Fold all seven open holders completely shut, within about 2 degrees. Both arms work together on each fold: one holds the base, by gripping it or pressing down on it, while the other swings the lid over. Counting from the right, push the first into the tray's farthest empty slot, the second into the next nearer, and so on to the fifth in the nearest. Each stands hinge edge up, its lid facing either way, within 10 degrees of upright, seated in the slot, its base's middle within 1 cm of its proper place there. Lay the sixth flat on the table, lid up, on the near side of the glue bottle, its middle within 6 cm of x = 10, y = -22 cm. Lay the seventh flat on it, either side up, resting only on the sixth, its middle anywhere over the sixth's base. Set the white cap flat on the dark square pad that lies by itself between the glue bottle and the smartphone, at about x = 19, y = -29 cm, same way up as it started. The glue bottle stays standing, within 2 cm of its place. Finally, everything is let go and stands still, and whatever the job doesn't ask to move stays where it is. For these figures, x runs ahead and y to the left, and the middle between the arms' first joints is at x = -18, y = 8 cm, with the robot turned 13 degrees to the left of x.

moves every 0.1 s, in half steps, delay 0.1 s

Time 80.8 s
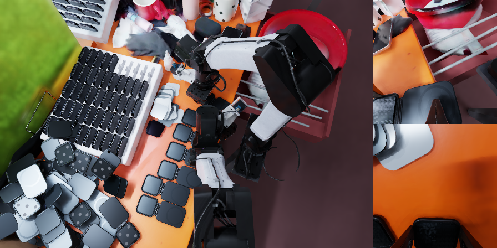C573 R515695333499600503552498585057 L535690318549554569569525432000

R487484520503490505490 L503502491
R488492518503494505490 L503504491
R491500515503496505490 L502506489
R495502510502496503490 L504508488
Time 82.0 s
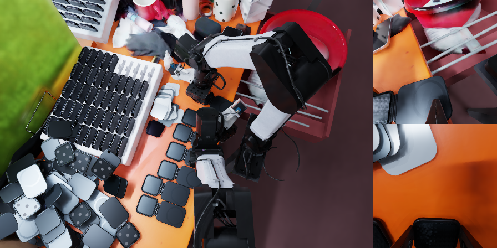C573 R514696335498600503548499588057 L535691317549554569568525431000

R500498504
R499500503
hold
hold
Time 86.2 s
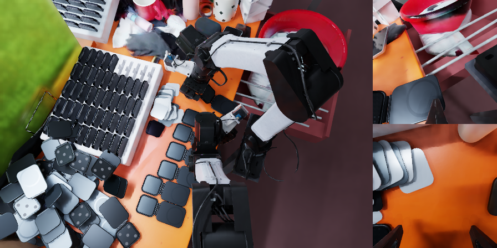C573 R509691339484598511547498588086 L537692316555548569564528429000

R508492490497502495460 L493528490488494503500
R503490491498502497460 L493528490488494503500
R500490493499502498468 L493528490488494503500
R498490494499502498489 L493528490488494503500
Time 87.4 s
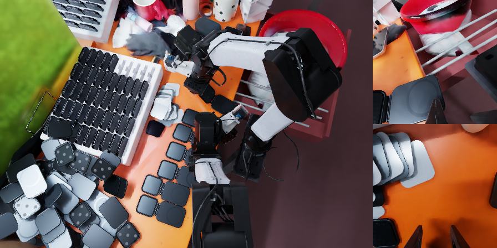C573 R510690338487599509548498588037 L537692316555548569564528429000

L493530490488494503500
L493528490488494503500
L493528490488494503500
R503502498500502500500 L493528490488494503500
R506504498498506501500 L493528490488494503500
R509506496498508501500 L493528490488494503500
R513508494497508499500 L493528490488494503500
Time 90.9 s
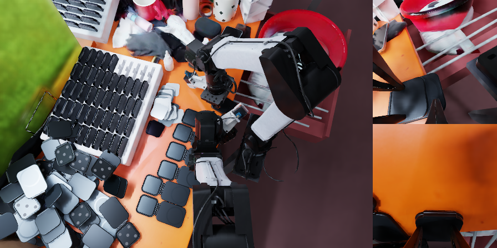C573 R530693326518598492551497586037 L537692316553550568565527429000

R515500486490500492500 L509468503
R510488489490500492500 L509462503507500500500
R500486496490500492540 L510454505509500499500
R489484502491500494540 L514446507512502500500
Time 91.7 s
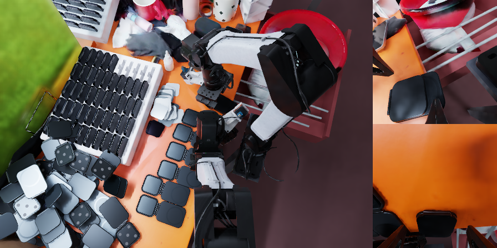C573 R528691328518598492551497586078 L536692315551553568566527430000

R507504488491500494500 L518440512517504496500
R507504488491500494500 L518440512517504496500
R507504488491500494500 L518440512517504496500
R508504490492500495500 L515444512515504497500
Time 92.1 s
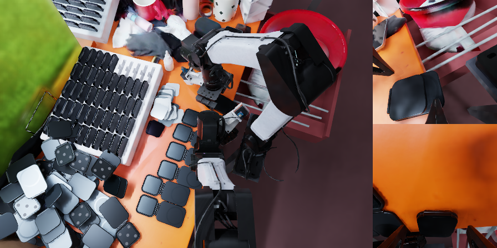C573 R528691328519598491551498586078 L536692314550554568566526430000

R508504490494500494500 L514444517517504496500
R505502492 L509446521519504497500
R504502495 L505448523519504497500
L502452522519502497500
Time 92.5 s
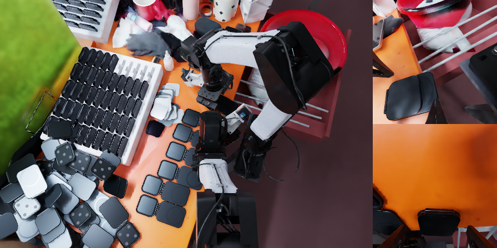C573 R529691326521597489551499586078 L538691313551555567566525429000

L503460519515502497500
L501472516513502499500
L500482512509502499500
L499490510
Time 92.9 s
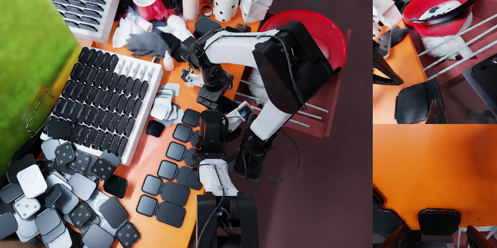C573 R529691326521597489551499586078 L538686315552550569565529430000

L497496507
L498500504
L498504501
L499506498
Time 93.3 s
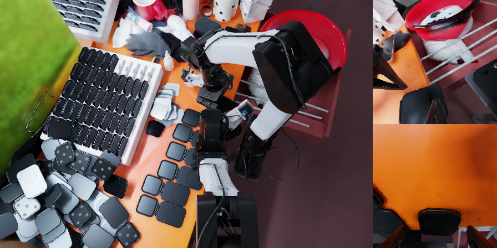C573 R529691326521597489551499586078 L539685316553548570565531431000

L499506498
L501508497
L501508497
L499508498
L499508498
L499506498
R498510508502502503500 L490500492497496499500
R495520515505502504500 L480494484497494499500
R498528511 L472494475496492500500
R500530504501500502500 L462492467496488500500
R508524497 L457490466496486500500
R508518495497500499500 L457492466496486500500
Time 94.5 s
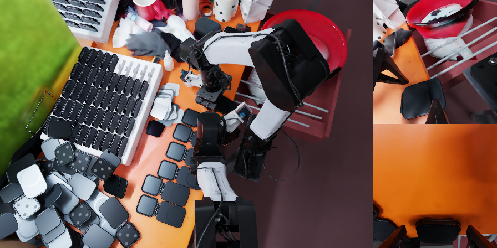C573 R528694327521597490551498586078 L536684313551549571567530432000

R507512496 L455496467493486500500
R507510496 L455498467493484500500
R507508496 L455500467493484500500
R507508496 L456502464492484498500
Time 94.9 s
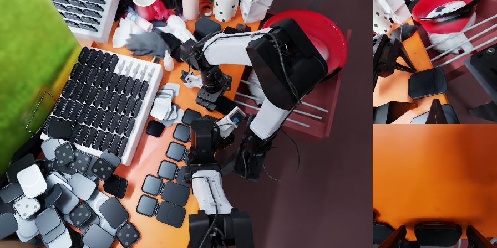C573 R528695327521597489551499586078 L530683309548550573570529434000

R507508496497500499488 L454502465489482498500
R507508496497500499488 L453504468487480494500
R506508494497500499479 L451506472485478491500
R505506492497500499486 L450510475484476489500
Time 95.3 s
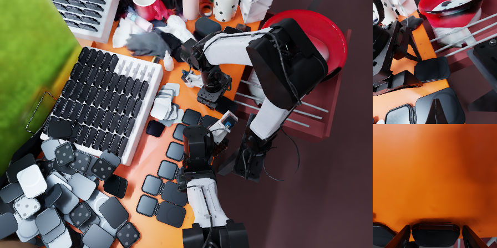C573 R529695328521597490551497586064 L525682305543551574574526438000

R503506491496500500488 L452512481480474487500
R504504488496500500490 L454512484479474485500
R506484487494500499490 L457510489479474482500
R506464487494500499491 L456504495481474481500
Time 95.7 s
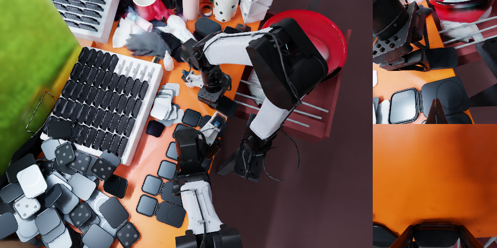C573 R529695328521597490551497586059 L519684303539555574582516445000

R491430494497498507490 L458500501484474482500
R471398507504496517490 L458500505484474482500
R419388533518490543490 L463510502486476485500
R384394542525484560490 L467520500487480487500
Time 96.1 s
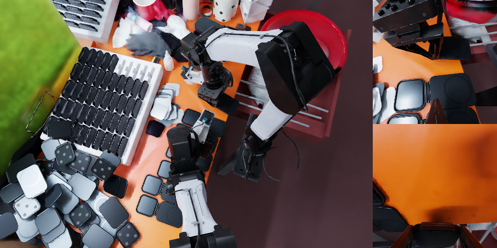C573 R527687329518598491551499586058 L513684303536557574588506453000

R368408542527480568490 L476530496487484491500
R357414547529478571490 L483536496490488495500
R351410556533478574490 L489538498491492497500
R347400561538478578490 L489534498493494497500
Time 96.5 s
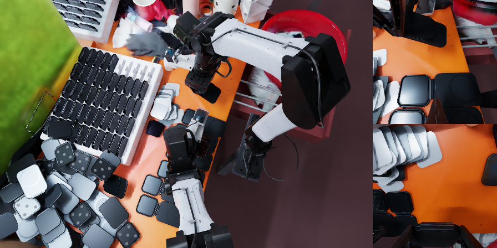C573 R510676335489599503545502589058 L511686303534558574590501457000

R342388561542478580490 L488526500497494499500
R340378563544478583490 L488520500497494499500
R339370564545478585490 L488516500497494499500
R342362564548480586490 L490516499497494499500
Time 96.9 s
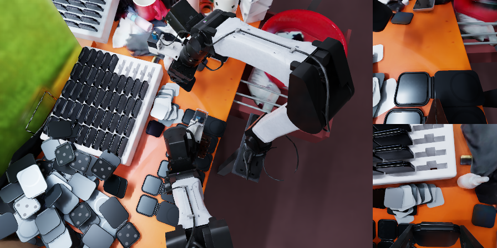C573 R492667342459590514537502593058 L511688303534559573591500458000

R353372557544484583490 L490516499497494499500
R366384546541486578490 L490516499497494499500
R394418531530490564490 L489516498497494499500
R415446519519494552490 L491514497
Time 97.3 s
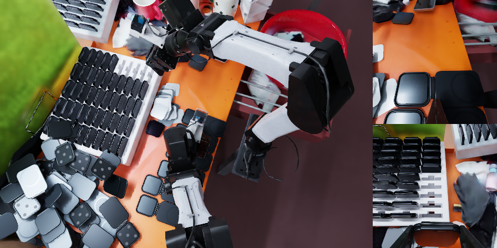C573 R474657349432569525531496595058 L511688303534559573591499458000

R434464512512496540490 L492510498
R446470509509496532490 L496506498
R459472503507496526490 L500506496
R467476500506496520490 L500504496
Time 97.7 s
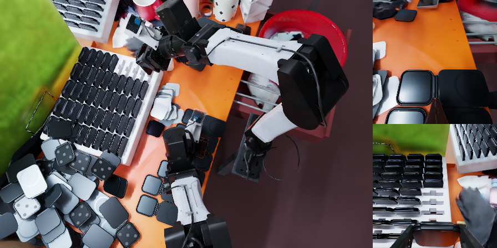C573 R467658350424560526531498595058 L510689304533559574592499460000

R473474498504496517490 L501504494
R474470500505496516490 L502504496
R477468501505496516490
R477466501507498515490
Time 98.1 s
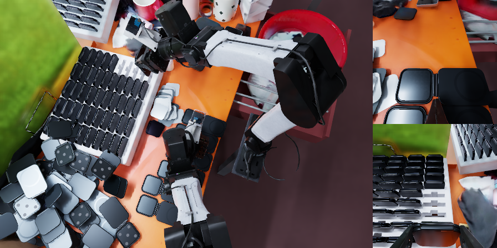C573 R466659350424559525530499595058 L510690303532560574592499460000

R478468502507498515490
R478468502507498515490
R482470502506498513490
R487476501504498509490
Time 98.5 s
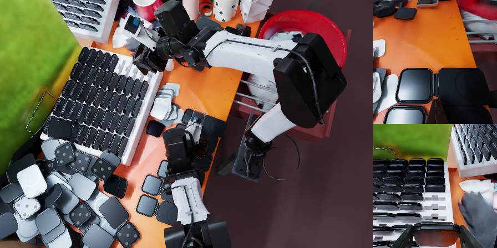C573 R465657350422557525530499595058 L510690303532560574592499460000

R493484500503498505490
R496488500
R498492501
R498492501
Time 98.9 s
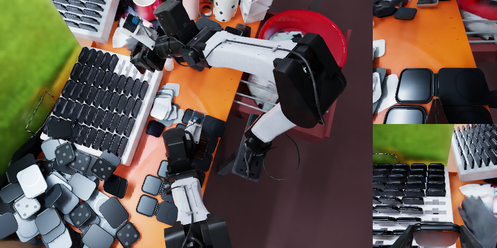C573 R464656350420554525529499596058 L510690303532560574592499460000

R499492503
R499492503
R499492503
R499494503
R499494503
R501494502
R501496502
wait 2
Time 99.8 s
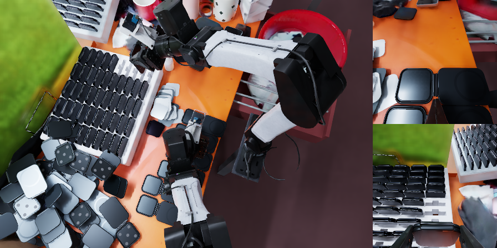C573 R463655350420554525529499596058 L510690303532559574592499460000

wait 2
R489500502500500504490 L499506498
R478500507504500509490 L498512497
R460500512505500516490 L498520497
R443504515506500520490 L498522497
R434514516504500521490 L497518499
R432512520504502524490 L497516499
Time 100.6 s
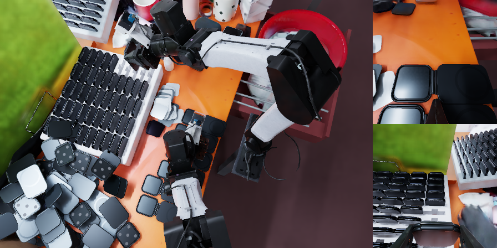C573 R458654352416548526528497596058 L510692303532559574592499460000

R434508523506502527490 L497516499
R434506523507504529490 L498514497
R451510520506504525490 L502514499
R464516514505504518490 L504514502
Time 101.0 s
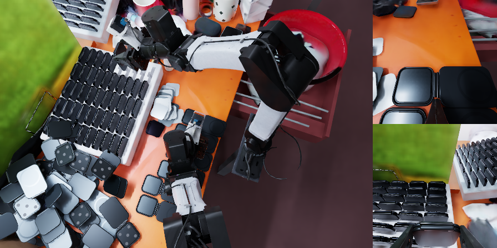C573 R449658354412540526528498596058 L510693304532558575592500460000

R482518512503504512490 L508514512
R490524507503504508490 L510512520494500499500
R495532503 L511512524493498500500
R500538500 L516510525493500500500
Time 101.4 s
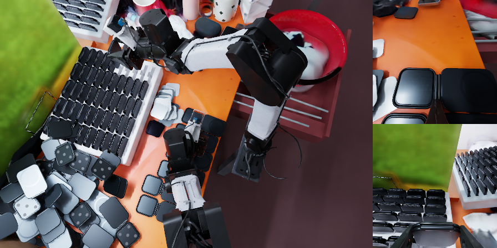C573 R446657356410532528528497596058 L510693306532557575592501461000

R502542499496504498490 L517508527493500500500
R503540498493504497490 L517508527494500499500
R502536496493504497490 L515510524494498499500
R502536496495504496490 L513508520494498499500
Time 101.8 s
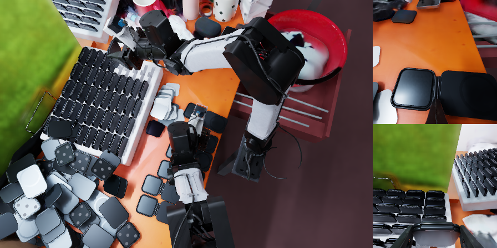C573 R445658356409531528528497596058 L512693310532557575592501460000

R505536497495504496490 L510510512493500500500
R505536497495504496490 L506510506493500500500
R505532497495502496490 L506510501493500500500
R502520499 L504510500493500500500
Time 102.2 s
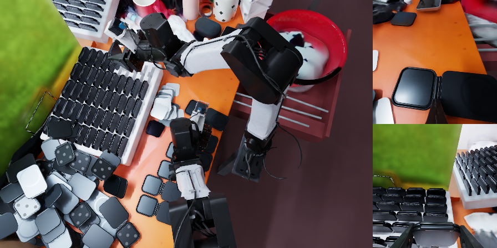C573 R446661355410533528529498596058 L513693312532558575592501461000

R501504502 L504510500493500500500
L504510500493500500500
L504510500
L503508498
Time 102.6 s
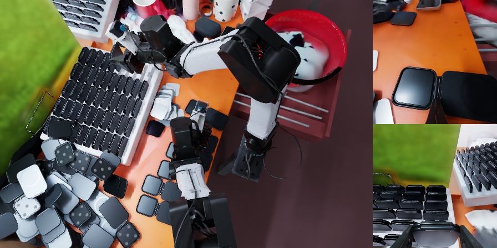C573 R446662355410533528529498596058 L513693313531558575592501461000

L504510495
L503508493
L503508493
L501508494
L501508494
R500504500 L501500494
R500508500 L502492496499500498500
R500512500 L501484494
R498514501 L501476494
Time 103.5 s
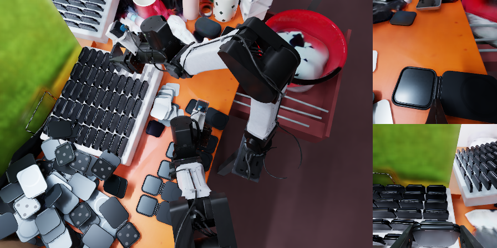C573 R446663355410533528529499596058 L513693313531559575592500461000

R498518501 L500466493
R498520501 L499456491
R498522501 L496448491
R497522502 L493438493507500500500
